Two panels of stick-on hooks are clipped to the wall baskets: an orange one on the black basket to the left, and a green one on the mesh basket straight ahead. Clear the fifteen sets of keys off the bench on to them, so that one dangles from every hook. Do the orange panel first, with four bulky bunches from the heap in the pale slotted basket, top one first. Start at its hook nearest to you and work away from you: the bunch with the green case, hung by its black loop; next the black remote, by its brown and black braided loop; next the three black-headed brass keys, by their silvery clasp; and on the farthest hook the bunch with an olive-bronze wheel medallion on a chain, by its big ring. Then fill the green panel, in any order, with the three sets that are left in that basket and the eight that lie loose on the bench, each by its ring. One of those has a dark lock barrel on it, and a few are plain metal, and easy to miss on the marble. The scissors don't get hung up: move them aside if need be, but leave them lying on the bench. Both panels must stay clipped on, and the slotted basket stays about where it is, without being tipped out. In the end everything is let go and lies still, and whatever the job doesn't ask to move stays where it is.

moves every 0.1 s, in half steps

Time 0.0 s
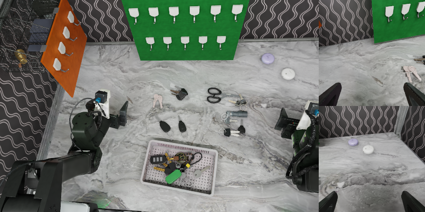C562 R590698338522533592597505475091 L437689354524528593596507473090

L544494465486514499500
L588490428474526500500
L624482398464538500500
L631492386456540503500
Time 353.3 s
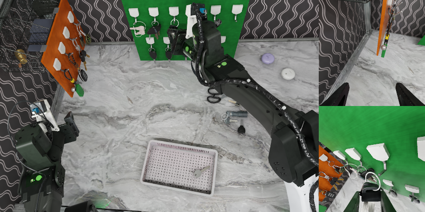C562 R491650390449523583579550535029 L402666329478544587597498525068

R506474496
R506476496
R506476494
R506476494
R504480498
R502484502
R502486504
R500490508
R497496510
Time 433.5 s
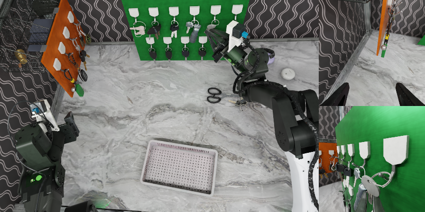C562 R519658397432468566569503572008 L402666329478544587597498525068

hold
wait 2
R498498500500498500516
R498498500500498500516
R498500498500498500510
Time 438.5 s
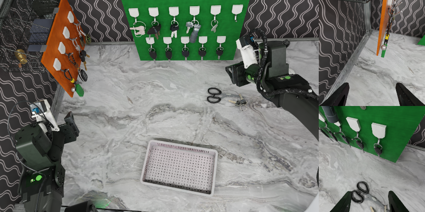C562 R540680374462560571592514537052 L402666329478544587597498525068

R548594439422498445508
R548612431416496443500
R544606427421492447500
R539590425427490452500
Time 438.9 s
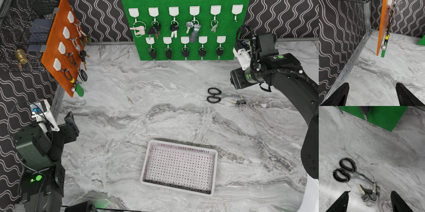C562 R548696370483590541594503533060 L402666329478544587597498525068

R528568432444488463500
R518552441456490473500
R511540449467490482500
R504532464475492488500
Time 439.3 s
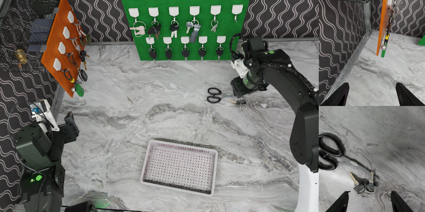C562 R551707364493598521594500535060 L402666329478544587597498525068

R498530472479492491500
R497530476482492493500
R495518478488492495500
R495502480492494497500
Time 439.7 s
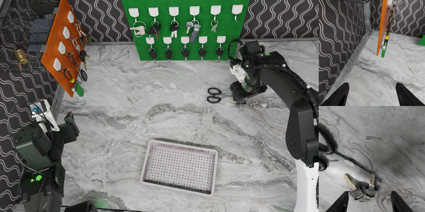C562 R551713363494599515594500535060 L402666329478544587597498525068

R495492484494494496500
R493490484494494496500
R493490484494494496500
R493490484494494496500
R493490484494494496500
R493490484494494496500
R495490486496494498500
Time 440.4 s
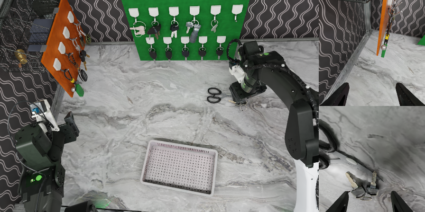C562 R551712362495599513593500536060 L402666329478544587597498525068

R497494490
R502496494
R502494496
R502494496
R502494496
R502494496
R502494496
R502494498
R502494498
R502494496
R502494498
R502494498
R502494498
R502494498
R502494498
R502494498
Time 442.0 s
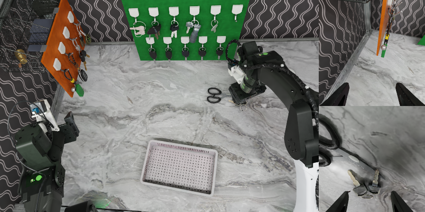C562 R550712361495599512593500538060 L402666329478544587597498525068

R500500496504498502500
R498506494508496503500
R498510492510496505500
R496500498517494509500
R495482512521496509500
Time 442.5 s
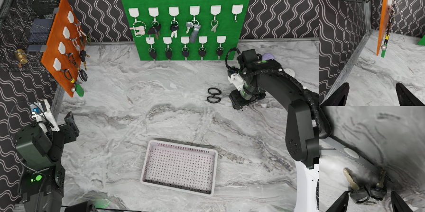C562 R551718357495599511592500540060 L402666329478544587597498525068

R493478516521496509500
R493482516517498509500
R495488510510498507500
R496494506506500506500
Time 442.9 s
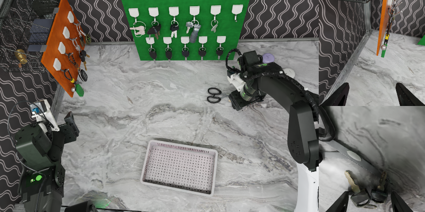C562 R550718358494599515591500541060 L402666329478544587597498525068

R496496504504500506500
R496498502
R498504500
R498510498500500504500
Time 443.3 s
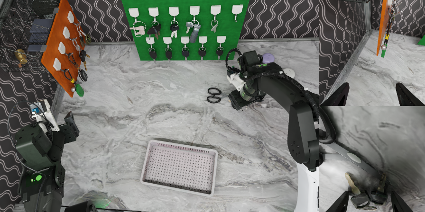C562 R550719358493599516591500541060 L402666329478544587597498525068

R500512496
R500512496
R500512496
R500512496
R500512496
R498512496
R500500500500500500500
hold
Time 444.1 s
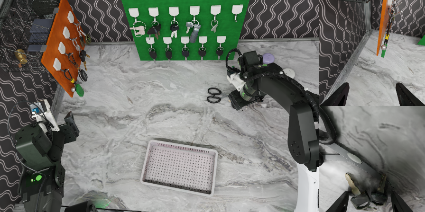C562 R550719359493598516591500542060 L402666329478544587597498525068

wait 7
R500502500500500500495
R500506498498500500495
R500506498498500500494
R500506498498500500494
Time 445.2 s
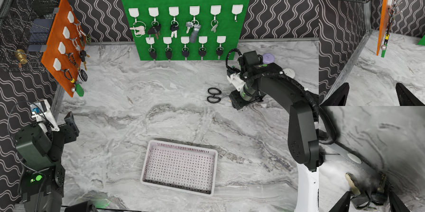C562 R550719359493598516591500542054 L402666329478544587597498525068

R500504498498500500494
R500504498498500500494
R500504498498500500494
R500504498498500500495
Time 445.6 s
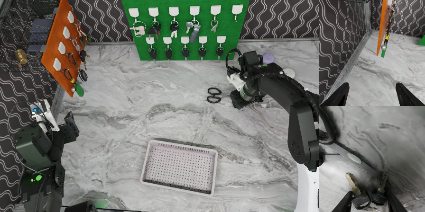C562 R550719359493598516591500542049 L402666329478544587597498525068

R500504498498500500495
R500504498498500500507
R500504498
R500504498
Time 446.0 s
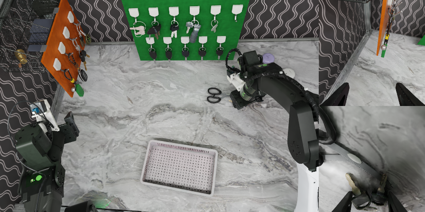C562 R550719359493598516591500542049 L402666329478544587597498525068

R500504498
R500504498
R500504498
R500504498
R500504498
R500504498
R500504498
R500504498
R500504498
R498470506508500501500
R497438514516500503500
R495404518524498502500
R493372522532494502500
R490340527544474493500
R486324529551456481500
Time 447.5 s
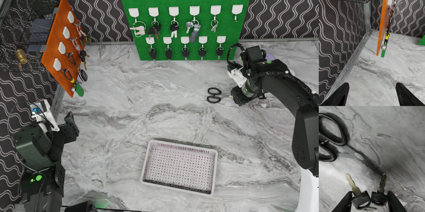C562 R550709360492597524588496547049 L402666329478544587597498525068

R482328527552442471500
R480336525550436463500
R482338527549434457500
R488332529553434455500
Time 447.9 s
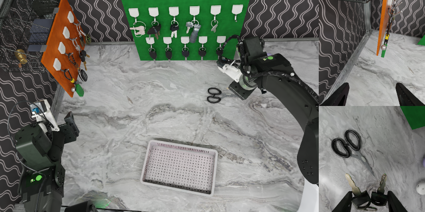C562 R546693363495593538567475570049 L402666329478544587597498525068

R488326527555436452500
R488322525555438450500
R486320527557440448500
R488322525557442446500
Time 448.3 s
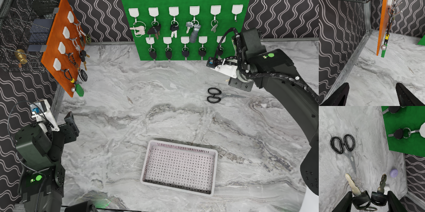C562 R542678365500585552532451581049 L402666329478544587597498525068

R487322523557444442500
R488318525559446442500
R488314527560450440500
R488312525560452440500
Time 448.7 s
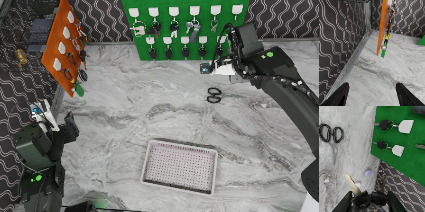C562 R538664368503576565491436576049 L402666329478544587597498525068

R490318527559458442500
R492322531559462444500
R501348544552472459500
R508374558546482471500
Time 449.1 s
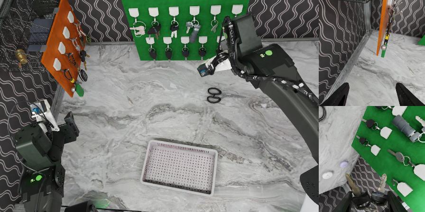C562 R535652373504565576458432560049 L402666329478544587597498525068

R511406573537492486500
R511442583530500492500
R517468577522504497500
R516472563520504501500
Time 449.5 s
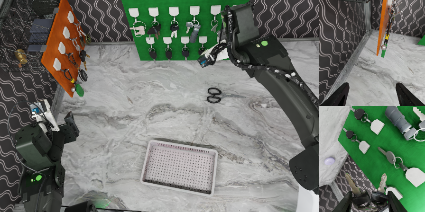C562 R536653383505561579451433556049 L402666329478544587597498525068

R510450537524504504500
R505428524526502506500
R503418516529502508500
R503420512527504508500
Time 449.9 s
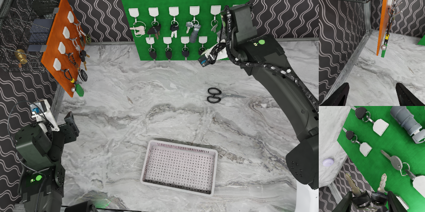C562 R536655386505561579450434555049 L402666329478544587597498525068

R505422512525504508500
R507424510524504506500
R507424510524504506500
R507424510524504506500
R507424510524504506500
R507424510525504508500
R507424510525506508500
R507424510525506508500
R507424510524506506500
R507424510524506506500
R507424510524506506500
R507424510524506506500
R507424510524506506500
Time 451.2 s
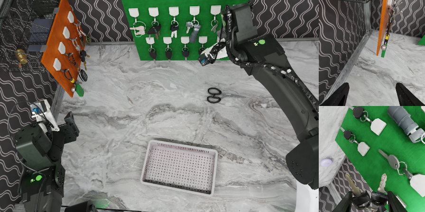C562 R536655386505560580450433554049 L402666329478544587597498525068

R508430507522506507500
R508440503518504505500
R508452498512502505500
R508458496510502503500
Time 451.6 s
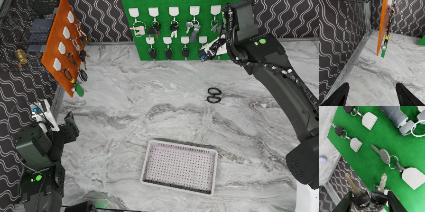C562 R536651388505556583451429551049 L402666329478544587597498525068

R508458494510502503500
R508460494510502503500
R508460494508502503500
R508460494508502503500
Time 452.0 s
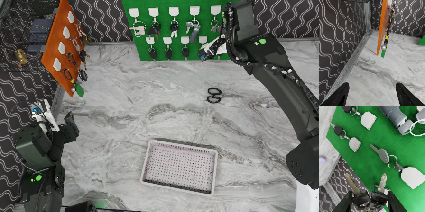C562 R535651389505555583451429550049 L402666329478544587597498525068

R507462492508502503500
R507464492508502503500
R507466492506502504500
R507468492506502504500
R507466492506502504500
R507466492506502504500
R507466492506502504500
R507468492506502504500
R507468492506502502500
R507468492506502502500
R507468492506502502500
R508470498506502504500
R506474504506502504500
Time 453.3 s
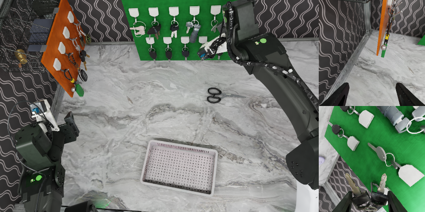C562 R535649389505554584452428550049 L402666329478544587597498525068

R506478508506502502500
R505488512
R503500514
R503510518
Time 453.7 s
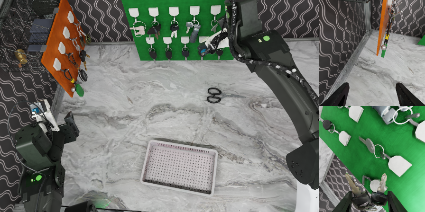C562 R536644389504551586453425547049 L402666329478544587597498525068

R503522516
R501532514494500498500
R501542512492500497500
R499544512492500497500
R499544512490500497500
R499544512490500497500
